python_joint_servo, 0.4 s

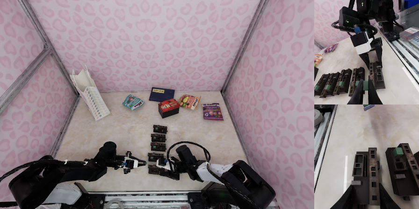R joints 35 73 11 12 -37 -36, 142 -83 17, 7 78 -62, 100 -10 -1, 41. L joints -40 79 14 43 48 41, 152 14 103, 0 -96 -27, -92 10 -37, 10. Camera -121 -61 880, 65 0 -76, -1 -100 -1
right.servo_j([0.604, 1.274, 0.185, 0.208, -0.647, -0.629])
right.gripper.move(0.041)
left.servo_j([-0.693, 1.387, 0.243, 0.746, 0.830, 0.714])
left.gripper.move(0.010)

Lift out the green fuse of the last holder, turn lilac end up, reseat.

right.servo_j([0.602, 1.284, 0.166, 0.125, -0.605, -0.634])
right.gripper.move(0.000)
left.servo_j([-0.845, 1.733, 0.289, 1.048, 0.716, 0.520])
left.gripper.move(0.000)
